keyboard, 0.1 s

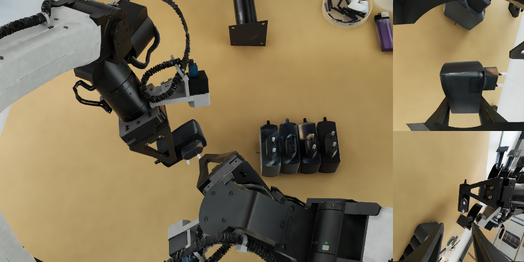R -30 582 179, -46 62 64, -47 -78 41, 47. L -111 631 239, 40 82 -42, 23 -53 -82, 44. Camera 701, -9 92 39, 100 10 0

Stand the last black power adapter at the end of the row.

L> f1 x4
